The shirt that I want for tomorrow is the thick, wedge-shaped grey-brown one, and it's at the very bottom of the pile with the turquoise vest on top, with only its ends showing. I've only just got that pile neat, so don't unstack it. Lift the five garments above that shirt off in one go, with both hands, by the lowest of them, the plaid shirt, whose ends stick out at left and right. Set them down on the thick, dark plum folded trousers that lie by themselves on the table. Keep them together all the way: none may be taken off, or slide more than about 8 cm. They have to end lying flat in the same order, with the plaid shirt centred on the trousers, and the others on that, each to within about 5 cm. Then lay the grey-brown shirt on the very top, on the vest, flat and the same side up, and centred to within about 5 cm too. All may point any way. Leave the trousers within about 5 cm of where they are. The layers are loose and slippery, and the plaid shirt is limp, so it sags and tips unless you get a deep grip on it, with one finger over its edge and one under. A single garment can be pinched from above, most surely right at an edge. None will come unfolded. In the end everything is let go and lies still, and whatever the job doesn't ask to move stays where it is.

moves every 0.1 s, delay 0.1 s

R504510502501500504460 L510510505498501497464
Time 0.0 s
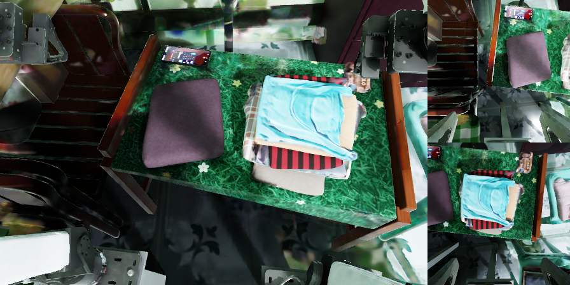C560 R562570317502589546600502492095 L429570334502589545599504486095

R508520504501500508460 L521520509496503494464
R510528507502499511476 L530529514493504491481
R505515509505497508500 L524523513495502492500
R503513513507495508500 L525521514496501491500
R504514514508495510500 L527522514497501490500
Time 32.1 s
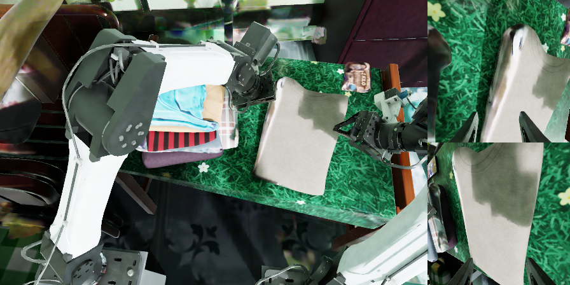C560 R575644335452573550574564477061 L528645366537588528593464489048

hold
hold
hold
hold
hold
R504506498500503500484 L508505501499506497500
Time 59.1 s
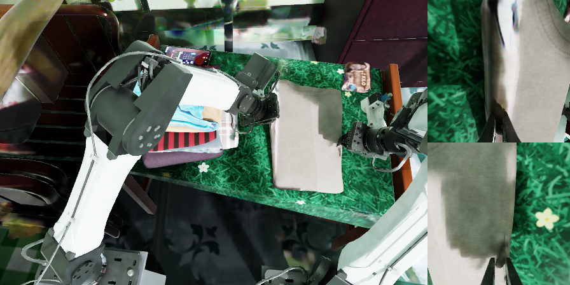C560 R580658338468583546590542488013 L535660360550584522587453485009

R498501498
R498501498
R499501498
R499500499
hold
hold
R499500499499499500490
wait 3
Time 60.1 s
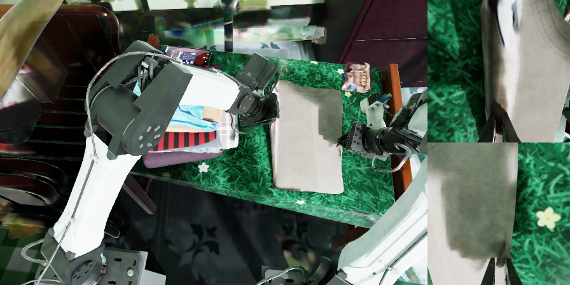C560 R580659338467583546590542488013 L535660359550584521587453485009

hold
R499493499 L500493500
R499487500 L500486501
R499481500 L501480501
R499475500 L501473502
R500469501 L503466503
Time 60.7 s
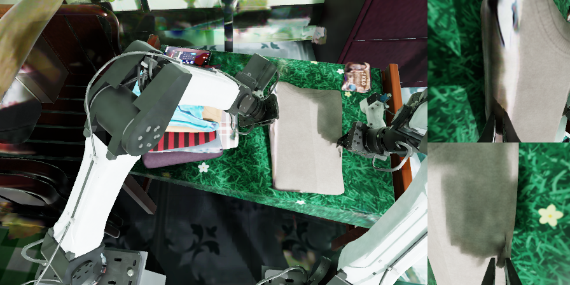C560 R579658337465583543589544487012 L534660358548585520587454486009

R502465504503499497490 L505461505503501498492
R504470507505499497490 L508463508505501496492
R506476510505500496490 L511465511506501495492
R500500500500500500500 L500500500500500500492
R500500500500500500500 L500500500
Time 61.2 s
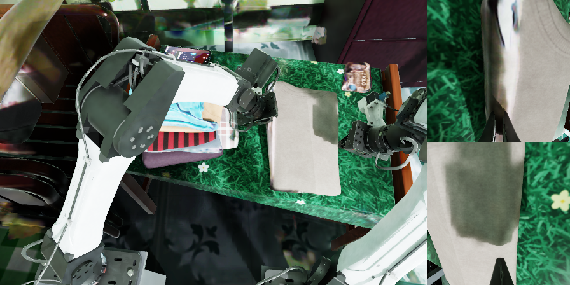C560 R575653333461584538588546489000 L532656357546587519589456488009

R503499503
R505497506502503499500
R508496509504504498500
R509496511504504497500
R510496512505505497500
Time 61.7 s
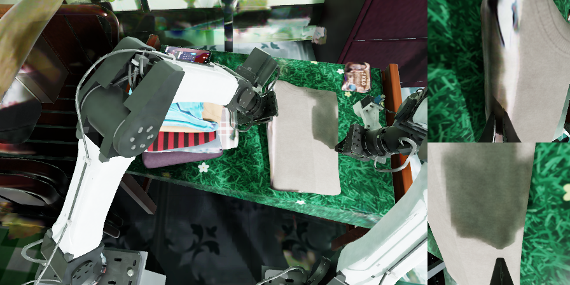C560 R573654331458584534588547491000 L533656357546587519589456488009

R510496512505505497500
R510496511504505498500
R509495510503504498500
R507495508503503498500
R506496506502502499500
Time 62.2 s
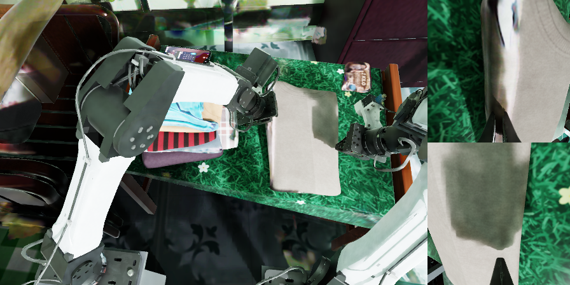C560 R574654332460584536588546489000 L532656357545587518589457488009

R505496505
R503496503
R502496503
R502497502
R501497501
